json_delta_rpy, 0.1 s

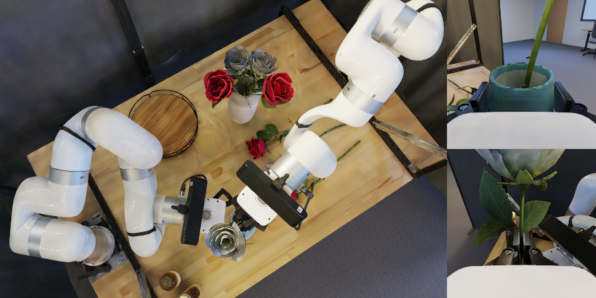R -211 173 324, -20 93 -31, 97 23 8, 4. L -204 123 183, -65 -76 -3, -76 65 0, 78. Camera -252 230 1258, 23 -15 -96, -55 -84 0

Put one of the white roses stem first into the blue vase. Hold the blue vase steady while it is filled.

{"right": {"position": {"x": 0.3, "y": 0.5, "z": -5.7}, "rotation": {"roll": -0.4, "pitch": 0.2, "yaw": -0.1}, "grip": 0.00}, "left": {"grip": 0.75}}
